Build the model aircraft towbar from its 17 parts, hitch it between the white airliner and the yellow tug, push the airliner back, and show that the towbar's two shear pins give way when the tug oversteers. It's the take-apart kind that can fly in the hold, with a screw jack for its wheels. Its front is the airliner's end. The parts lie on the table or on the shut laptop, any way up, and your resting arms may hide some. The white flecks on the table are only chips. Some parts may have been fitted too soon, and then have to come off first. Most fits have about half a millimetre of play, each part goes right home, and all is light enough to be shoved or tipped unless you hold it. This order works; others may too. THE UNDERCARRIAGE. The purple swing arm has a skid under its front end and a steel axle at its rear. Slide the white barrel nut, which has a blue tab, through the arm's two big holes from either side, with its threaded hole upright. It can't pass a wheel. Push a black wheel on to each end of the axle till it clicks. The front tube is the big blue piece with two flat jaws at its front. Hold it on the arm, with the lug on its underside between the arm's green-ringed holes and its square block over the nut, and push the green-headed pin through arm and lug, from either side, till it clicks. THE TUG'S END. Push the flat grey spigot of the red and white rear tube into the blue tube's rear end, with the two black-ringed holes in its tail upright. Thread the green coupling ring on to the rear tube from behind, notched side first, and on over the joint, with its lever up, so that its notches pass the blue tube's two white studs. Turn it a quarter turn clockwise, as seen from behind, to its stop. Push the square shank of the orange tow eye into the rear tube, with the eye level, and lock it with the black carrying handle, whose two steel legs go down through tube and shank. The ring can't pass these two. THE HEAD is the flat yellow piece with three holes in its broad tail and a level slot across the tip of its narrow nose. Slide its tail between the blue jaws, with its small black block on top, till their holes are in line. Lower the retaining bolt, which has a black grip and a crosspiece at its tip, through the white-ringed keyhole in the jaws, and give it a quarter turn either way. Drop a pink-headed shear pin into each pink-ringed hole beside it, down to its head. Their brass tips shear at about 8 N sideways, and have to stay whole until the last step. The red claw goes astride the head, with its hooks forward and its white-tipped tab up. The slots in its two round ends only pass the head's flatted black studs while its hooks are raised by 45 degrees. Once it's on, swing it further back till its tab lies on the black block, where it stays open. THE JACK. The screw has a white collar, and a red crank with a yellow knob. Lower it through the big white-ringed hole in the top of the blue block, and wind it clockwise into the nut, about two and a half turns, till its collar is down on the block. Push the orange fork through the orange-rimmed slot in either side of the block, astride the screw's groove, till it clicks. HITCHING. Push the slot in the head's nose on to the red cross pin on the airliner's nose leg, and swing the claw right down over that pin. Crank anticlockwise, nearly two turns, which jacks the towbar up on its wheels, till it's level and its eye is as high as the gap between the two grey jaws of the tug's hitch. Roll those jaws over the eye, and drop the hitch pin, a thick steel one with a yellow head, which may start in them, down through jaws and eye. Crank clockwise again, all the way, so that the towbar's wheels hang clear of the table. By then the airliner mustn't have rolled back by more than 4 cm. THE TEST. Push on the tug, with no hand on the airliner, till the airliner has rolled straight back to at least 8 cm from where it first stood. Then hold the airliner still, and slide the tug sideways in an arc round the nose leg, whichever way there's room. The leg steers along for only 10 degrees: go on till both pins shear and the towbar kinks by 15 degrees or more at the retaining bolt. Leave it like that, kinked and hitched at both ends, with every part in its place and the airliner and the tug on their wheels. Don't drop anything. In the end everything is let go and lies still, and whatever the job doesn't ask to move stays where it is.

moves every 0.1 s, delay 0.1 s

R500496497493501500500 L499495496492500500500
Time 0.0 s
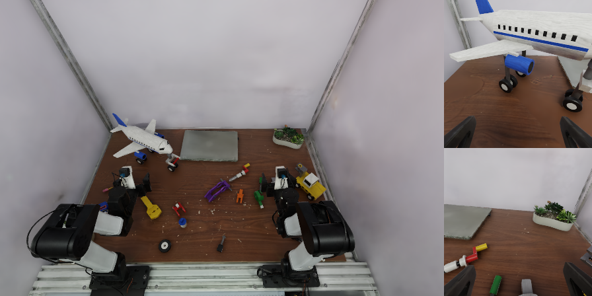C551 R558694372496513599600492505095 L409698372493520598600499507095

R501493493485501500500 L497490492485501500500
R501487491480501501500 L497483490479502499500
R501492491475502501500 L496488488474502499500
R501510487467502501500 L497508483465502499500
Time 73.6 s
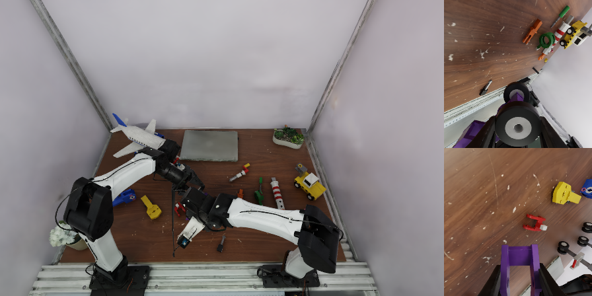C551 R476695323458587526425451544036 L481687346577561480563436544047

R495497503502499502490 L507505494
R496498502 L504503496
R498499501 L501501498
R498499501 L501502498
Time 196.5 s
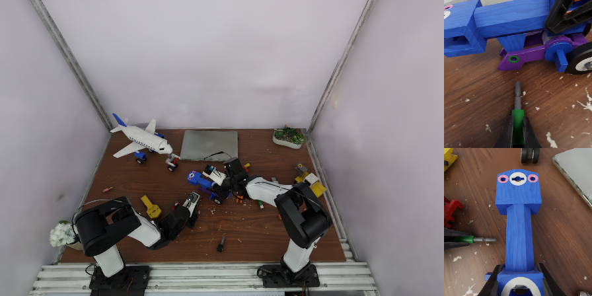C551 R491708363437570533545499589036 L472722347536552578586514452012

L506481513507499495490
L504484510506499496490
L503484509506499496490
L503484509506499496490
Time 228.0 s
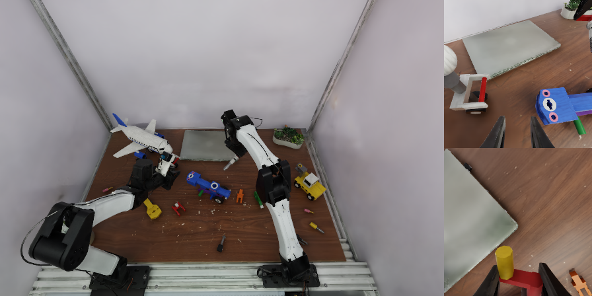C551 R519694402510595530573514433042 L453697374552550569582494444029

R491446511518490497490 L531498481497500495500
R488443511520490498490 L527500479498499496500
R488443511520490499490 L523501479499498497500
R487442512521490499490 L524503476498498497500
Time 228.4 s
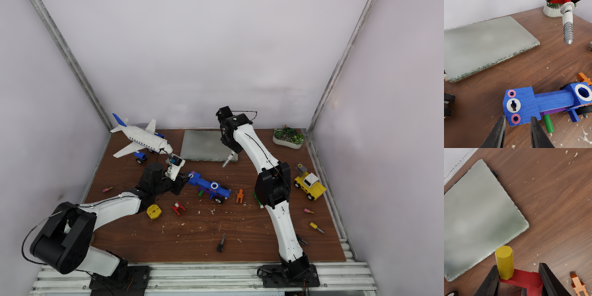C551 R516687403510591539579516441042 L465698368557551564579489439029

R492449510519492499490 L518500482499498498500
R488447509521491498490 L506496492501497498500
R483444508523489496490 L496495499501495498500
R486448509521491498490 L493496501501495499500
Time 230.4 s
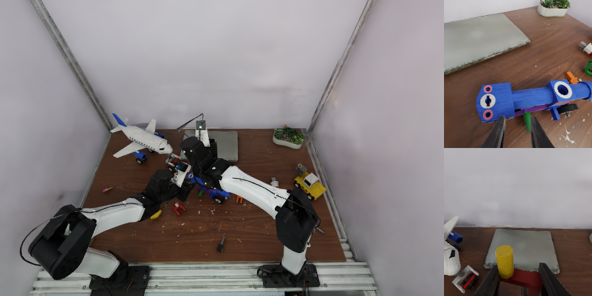C551 R483653384495527596600498505042 L471698362557551564579486440029

R510478475524503510490
R513481477522503513490
R516485475521503514490
R514476482518502514490
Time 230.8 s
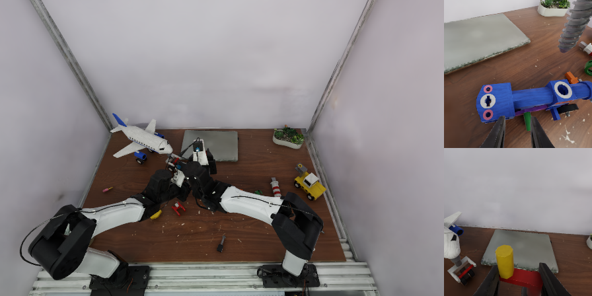C551 R483663374495512599600493506042 L471698362557551564579486440029

R517477481516502515490
R520479480515501515490
R522487476514501514490
R518485481512501513490
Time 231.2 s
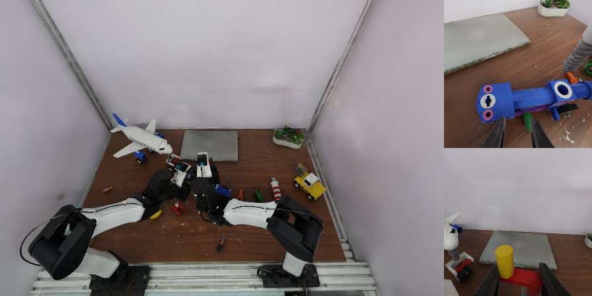C551 R487669367496505600600494505042 L471698362557551564579486440029

R513482488510500512490
R510483494508500511490
R508490496506500508490
R506493496505500506490
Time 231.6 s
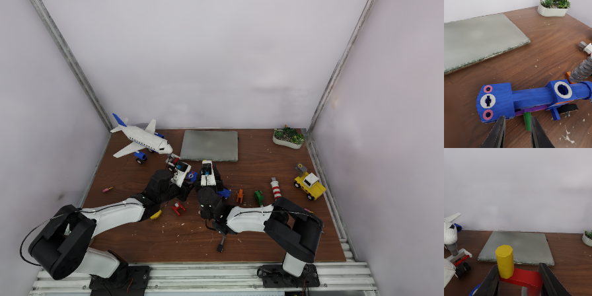C551 R489670365496500600600497504042 L471698362557551564579486440029

R505496497504499505490
R504498498504499504490
R504498498503499504490
R503497498503499504490
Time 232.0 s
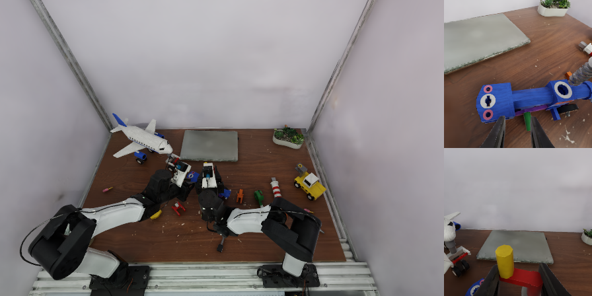C551 R489672364496500600600497504042 L471698362557551564579486440029

R504496498503499505490
R504495498503499505490
R503493499503499505490
R503491499504499505490
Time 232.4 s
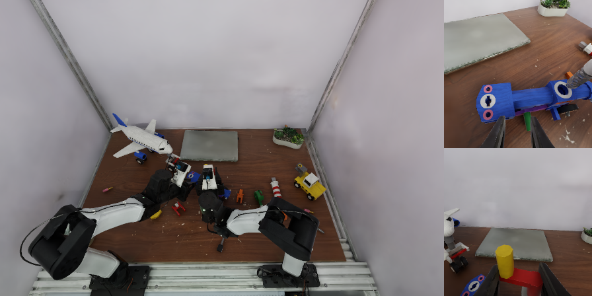C551 R490674364496501600600495504042 L471698362557551564579486440029

R503489499504499506490
R503489499504499506490
R503489499503499505490
R503489499503499505490
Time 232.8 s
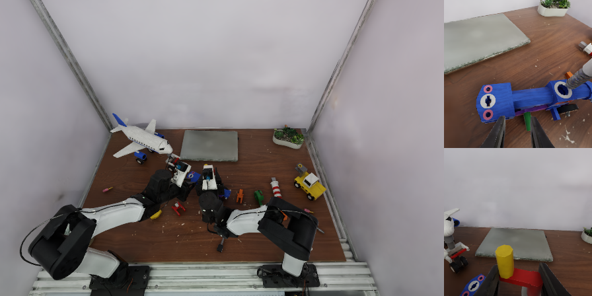C551 R490674364496500600600496504042 L471698362557551564579486440029

R502490499503499505490
R502490500503499504490
R501490500502499504490
R501492500
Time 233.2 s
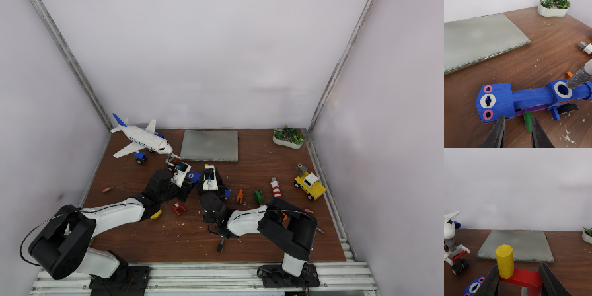C551 R490674363496499600600498504042 L471698362557551564579486440029

R501494501
R501496501
hold
hold
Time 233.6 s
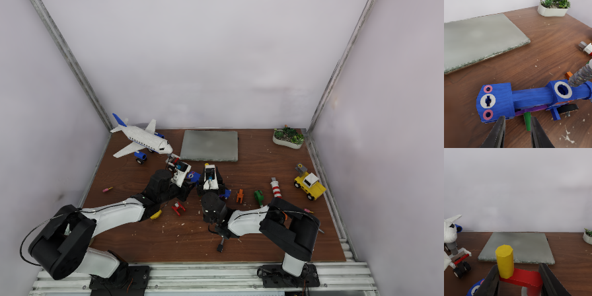C551 R490672363495498600600500505042 L471698362557551564579486440029

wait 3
R500503500
R499505500
R499507500
R499509500
R499511500
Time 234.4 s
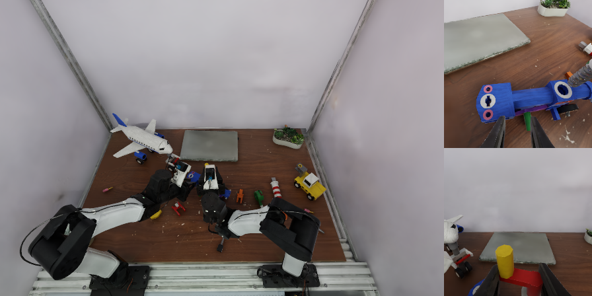C551 R490672363495497600600501505042 L471698362557551564579486440029

R499514500
R499515501
R499517501
R498516501
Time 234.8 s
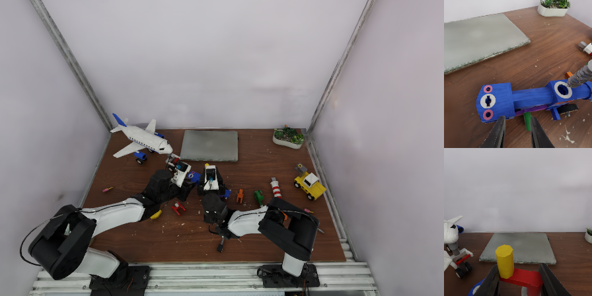C551 R490673363495497600600502505042 L471698362557551564579486440029

R498515501
R498514501
R499514501
R499516502
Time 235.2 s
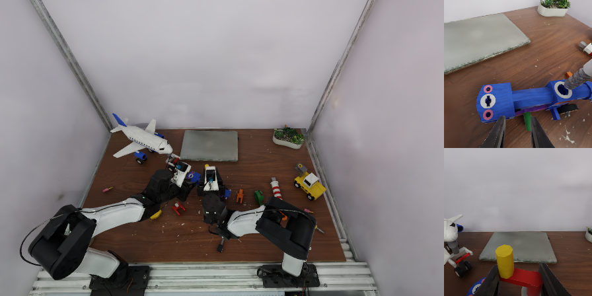C551 R490674363495497600600502505042 L471698362557551564579486440029

R500518503
R500518503
R500518503
R500518502
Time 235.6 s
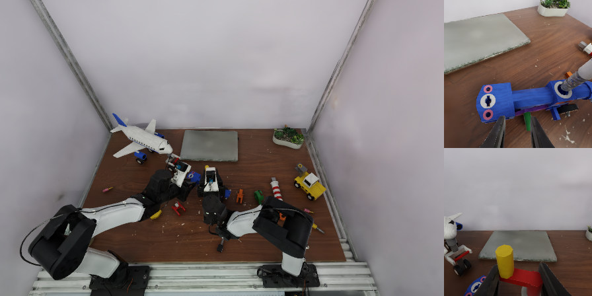C551 R490676363495497600600501505042 L471698362557551564579486440029

R499517502
R499518501
R499518501
R499518501
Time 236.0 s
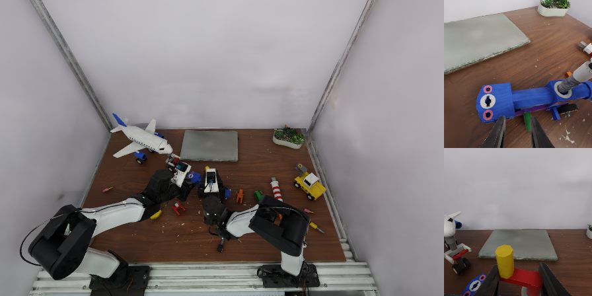C551 R490678363495497600600502505042 L471698362557551564579486440029

R499519501
R500520501
R500519501
R500518501
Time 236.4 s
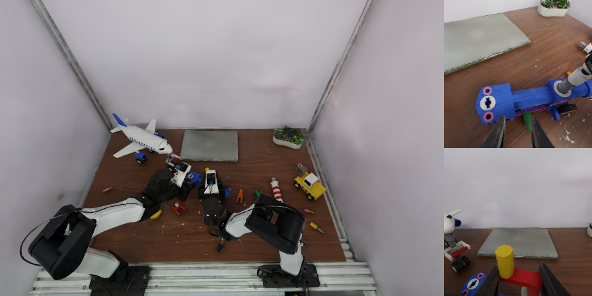C551 R490681363495497600600502505042 L471698362557551564579486440029

R499518501
R500517501
R500518501
R500518501
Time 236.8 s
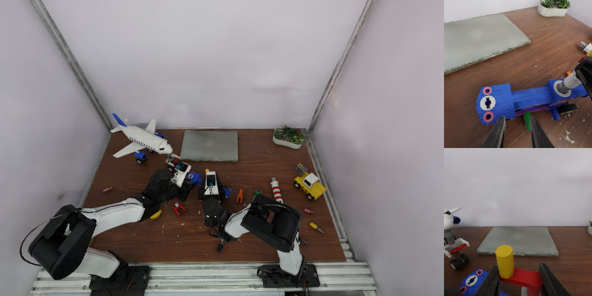C551 R490683364495497600600501505042 L471698362557551564579486440029

R500517501
R499518500
R499518499
R499517499
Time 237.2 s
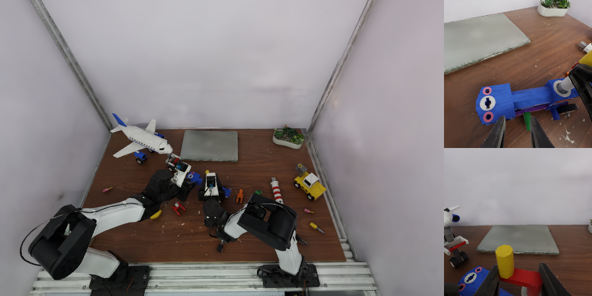C551 R490686364495497600600502505042 L471698362557551564579486440029

R499518499
R500519499
R500519500
R501516500
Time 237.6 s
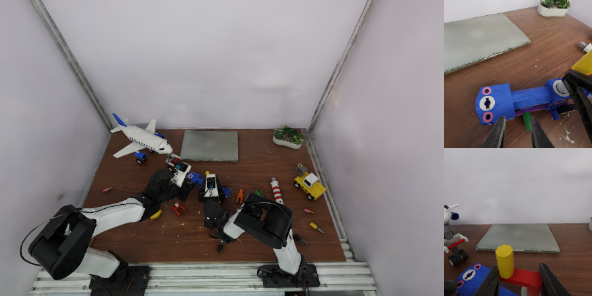C551 R490688364495497600600502505042 L471698362557551564579486440029

R501513499
R501511499
R501511499
R500511499
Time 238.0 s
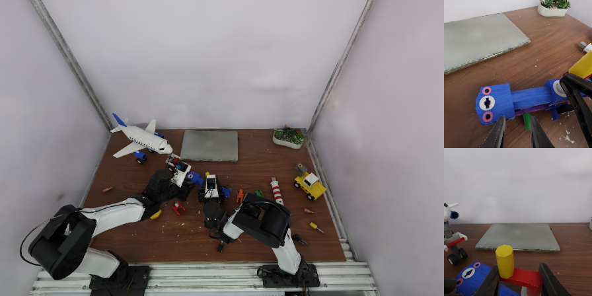C551 R490689364495497600600502505042 L471698362557551564579486440029

R500511500
R501510500
R500507499
R500503499
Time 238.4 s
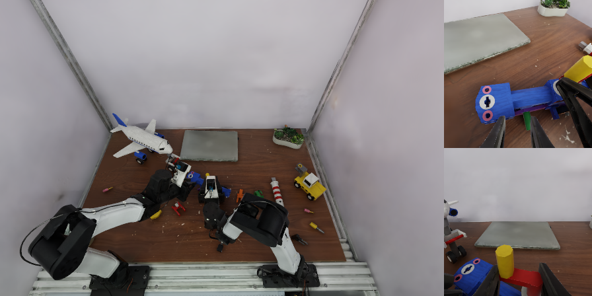C551 R490691364495497600600501505042 L471698362557551564579486440029

hold
hold
R500501499500500499518
R500501499500500499518
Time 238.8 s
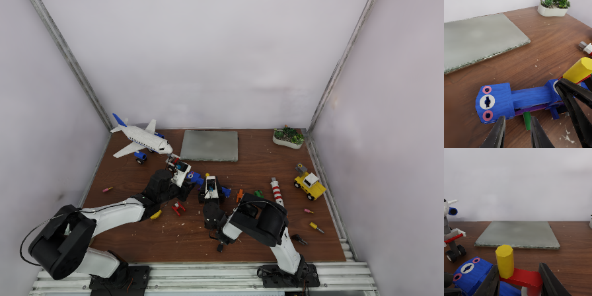C551 R490691364495498600600501505045 L471698362557551564579486440029

R500501500500500499514
hold
hold
hold
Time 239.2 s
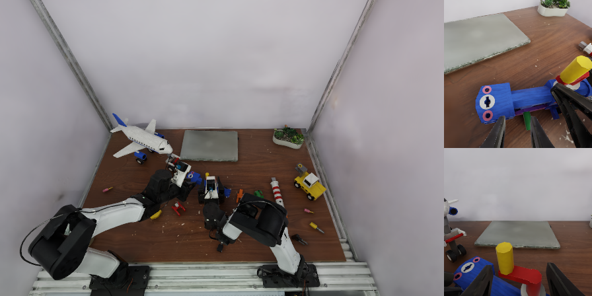C551 R490691364495498600600501505058 L471698362557551564579486440029

L500504501499503504500
L500507502498506509500
L501509504497509513500
L503510506497511514500
L505510507497515517500
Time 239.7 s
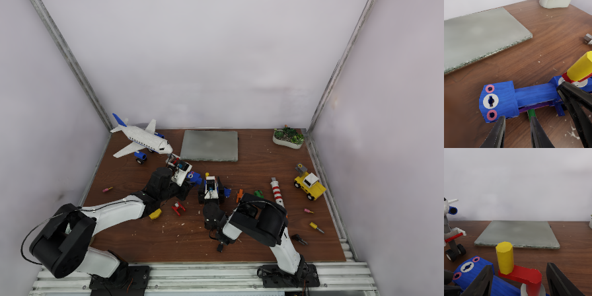C551 R490691364495498600600500505058 L470699364555556562578491438029

L505511508496517519500
L505508510496520519500
L504507509496521519500
R501500500500501500500 L502508505495523519506
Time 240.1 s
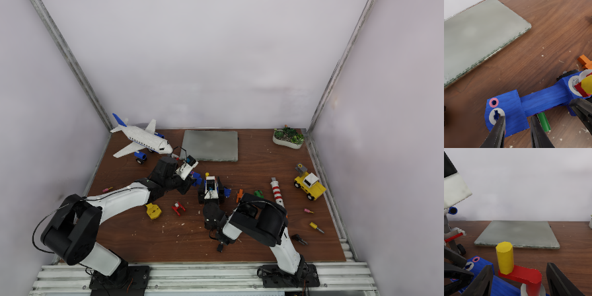C551 R490691364495498600600500505058 L471699369552566554570503429029

R502500500500502501500 L501509501494524519506
R500506486497501497500 L500508499493525517510
R498512473495500494500 L498508497493526516507
R497511475495499494500 L499509493493520511500
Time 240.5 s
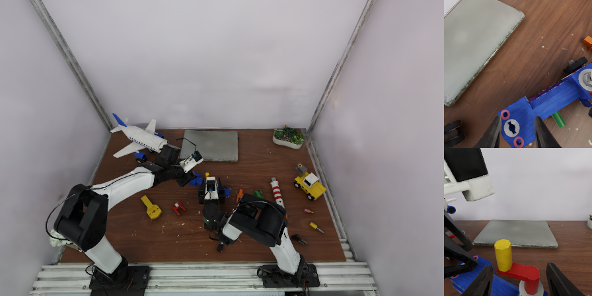C551 R490693362495499600600498505058 L471699374549576543554512417040

R486499481493496497500 L499509491493519510507
R475486489491493500500 L499509491492520509507
R471480491490492501500 L500506495493519507500
R465477488486489499500 L498505495493521507507
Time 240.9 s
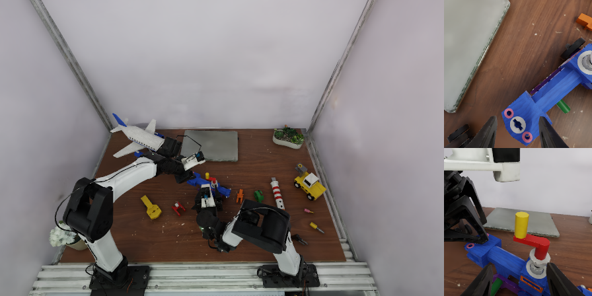C551 R484693355490507599599494511058 L469699375546583531536514408048

R467481487481487495500 L497506492492523507507
R475482488477487492500 L497506492491526506510
R483483488475488490500 L496507490489528506507
R494489489473490487494 L495508486488529504510
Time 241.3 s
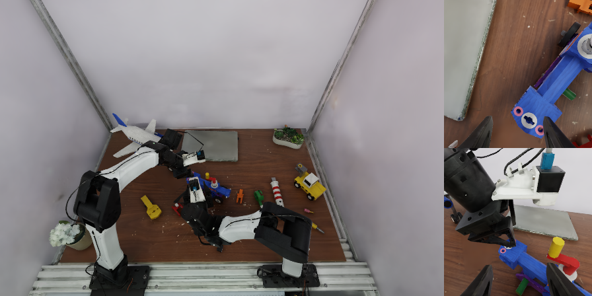C551 R475685353479520596597495522058 L468698377545587521519514403059

R501495490472491486494 L495508483488530503507
R507498494471492486491 L493509479487530501510
R511498498470493487494 L493508479487530499507
R514496500470494488492 L493506478486529497505
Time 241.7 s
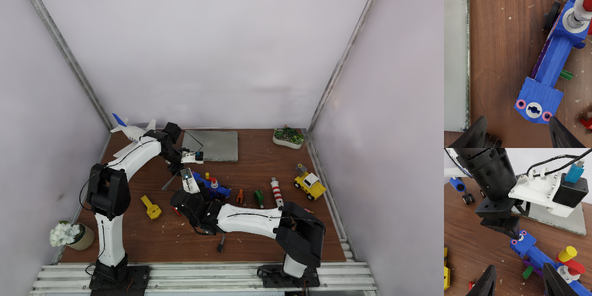C551 R471681352475545586594491533050 L465699379544590505493509401072

R516495499470495490495 L493505477485529495500
R518498496470495491493 L494504481488527493500
R521503494469495490495 L495504486490524492500
R523508496470493490494 L498503486491517493500
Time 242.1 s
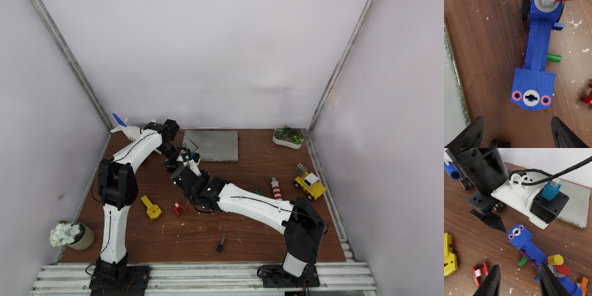C551 R474675356475568569592494539040 L461701379544589488467504406075

R525508500472490492500 L502502485491511494500
R524509502478491493500 L504501482491507496500
R520508502484492495500 L505501484492504496500
R513506500489493497500 L505502487492503497500
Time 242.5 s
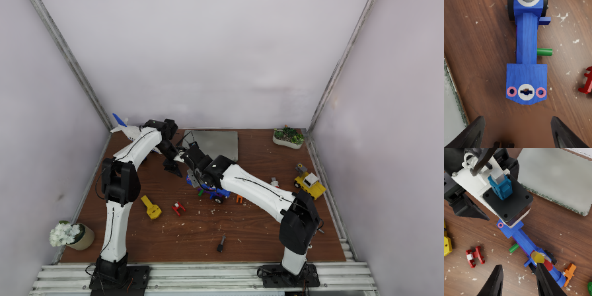C551 R482677361478583552590498543037 L460700379544588484459504409075

R509502500492493498500 L505502488492502497500
R507498502495495499500 L505502489493501497500
R506496505496496500500 L503502492495501498500
R506496505497497500500 L502500495497500499500
